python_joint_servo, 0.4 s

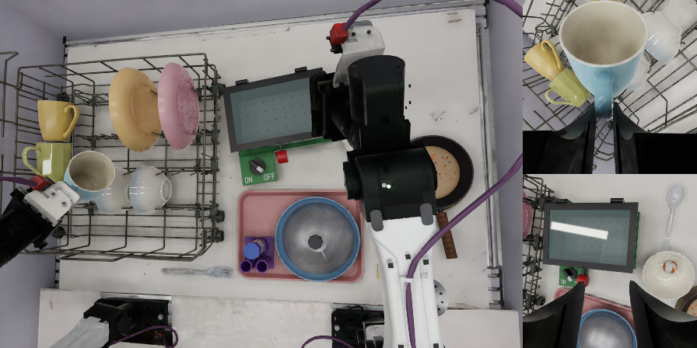R joints 7 103 113 -55 -14 6, 447 -208 301, 65 33 -69, 21 -95 -25, 46. L joints -9 76 96 -74 2 44, 292 277 320, 58 -13 -81, -68 -62 -39, 14. Camera 288 -206 876, 8 19 -98, 0 -98 -19
right.servo_j([0.114, 1.803, 1.978, -0.962, -0.252, 0.103])
right.gripper.move(0.046)
left.servo_j([-0.157, 1.330, 1.680, -1.285, 0.040, 0.773])
left.gripper.move(0.014)

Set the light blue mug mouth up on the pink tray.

right.servo_j([0.235, 1.824, 2.071, -1.014, -0.285, 0.165])
left.servo_j([-0.225, 1.328, 1.641, -1.163, 0.208, 0.887])
left.gripper.move(0.000)
